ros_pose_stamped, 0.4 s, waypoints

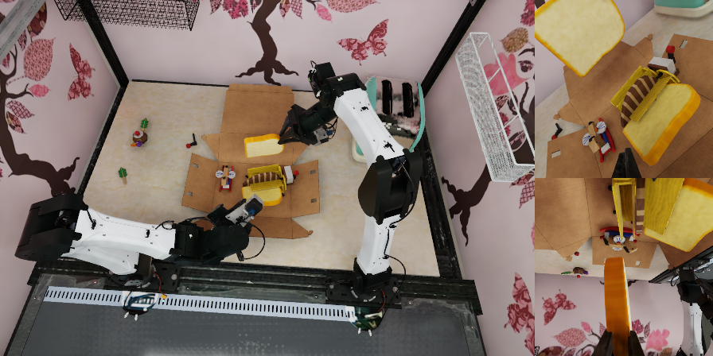R 339 -57 222, -9 69 -72, -97 -24 -10, 12. L 177 40 149, 90 -29 -33, -44 -73 -53, 0. Camera -184 -35 915, 50 1 -87, 6 -100 2
right_pose: {position: {x: 0.3393, y: -0.0566, z: 0.2216}, orientation: {x: -0.742, y: 0.558, z: 0.262, w: 0.265}}
right_gripper: {position: 0.0118}
left_pose: {position: {x: 0.1770, y: 0.0402, z: 0.1485}, orientation: {x: -0.734, y: 0.358, z: -0.571, w: 0.080}}
left_gripper: {position: 0.0000}

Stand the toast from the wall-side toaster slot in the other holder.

right_pose: {position: {x: 0.3324, y: -0.0450, z: 0.2003}, orientation: {x: -0.729, y: 0.559, z: 0.305, w: 0.252}}
right_gripper: {position: 0.0068}
left_pose: {position: {x: 0.1770, y: 0.0403, z: 0.1483}, orientation: {x: -0.734, y: 0.359, z: -0.571, w: 0.080}}
